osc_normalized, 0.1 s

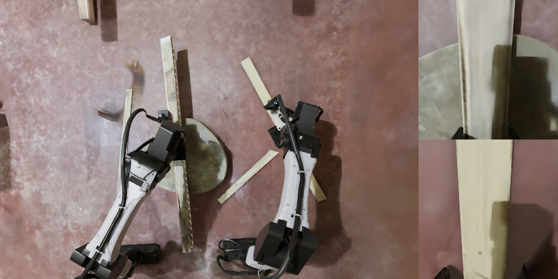R 402 -367 16, 19 7 -98, 37 -93 0, 54. L 398 -22 105, 20 -1 -98, -4 -100 1, 32. Camera 422 -251 903, -3 15 -99, -13 -98 -14

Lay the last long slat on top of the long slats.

[0.003, -0.002, -0.001, -0.003, -0.004, 0.000, -0.20, 0.002, -0.004, -0.001, 0.000, 0.000, 0.000, 0.66]
